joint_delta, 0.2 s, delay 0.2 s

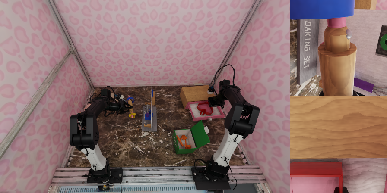R joints -18 118 99 -57 -5 -23, 431 -431 95, 24 2 -97, 9 -100 0, 3. L joints 2 104 73 -42 61 -20, 372 167 161, 17 -87 -46, 11 -45 89, 28. Camera -114 59 873, 64 1 -77, -1 -100 -2

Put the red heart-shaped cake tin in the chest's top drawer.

R500502501499500500514 L500500500500500500495
